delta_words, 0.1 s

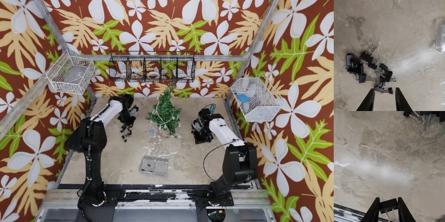R 197 786 400, -13 99 2, 96 12 25, 26. L -254 810 538, 1 100 3, 86 1 -51, 26. Camera 891, 0 77 64, 100 0 0

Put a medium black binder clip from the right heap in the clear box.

R left 25 up 4 near 21 tipaway 4 cw 8 tipleft 3 close 14 L left 2 down 13 away 26 tipnear 3 cw 14 tipleft 1 open 1
